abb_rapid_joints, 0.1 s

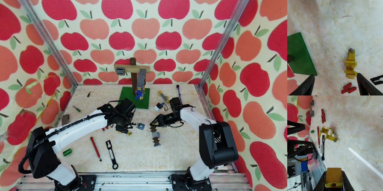R joints 10 97 60 -44 -56 -4, 281 -113 118, -5 83 -56, 29 -52 -80, 24. L joints -46 98 79 -52 -5 65, 278 37 138, 31 -19 -93, -88 32 -35, 75. Camera -59 -56 798, 65 0 -76, 0 -100 0
T_ROB_R: MoveAbsJ [10.5,96.8,60.1,-44.4,-55.8,-3.7], vmax, fine, tool0;
T_ROB_R: g_MoveTo 24.1;
T_ROB_L: MoveAbsJ [-46.1,97.6,79.5,-51.8,-4.6,65.3], vmax, fine, tool0;
T_ROB_L: g_MoveTo 74.5;

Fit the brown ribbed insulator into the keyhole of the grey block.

T_ROB_R: MoveAbsJ [10.1,94.6,60.3,-44.4,-60.0,-4.1], vmax, fine, tool0;
T_ROB_R: g_MoveTo 0.0;
T_ROB_L: MoveAbsJ [-49.6,92.3,78.7,-49.3,-5.2,77.7], vmax, fine, tool0;
T_ROB_L: g_MoveTo 74.3;
